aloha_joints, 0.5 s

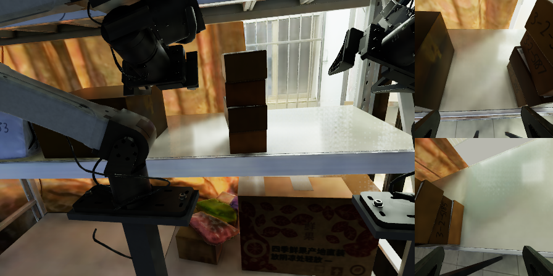R joints 3 23 28 -42 -19 18, 197 -166 157, 74 36 -57, 10 -90 -43, 92. L joints -78 30 36 -81 -56 -74, 151 190 170, 84 3 -54, 6 -100 4, 92. Camera -312 21 236, 91 20 -35, 18 -98 -9
[-1.356, 0.518, 0.634, -1.417, -0.972, -1.296, 1.00, 0.050, 0.395, 0.488, -0.740, -0.324, 0.316, 1.00]

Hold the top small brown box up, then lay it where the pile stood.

[-1.356, 0.518, 0.634, -1.417, -0.972, -1.296, 1.00, 0.731, 0.310, 0.376, -0.507, 0.389, 0.580, 1.00]
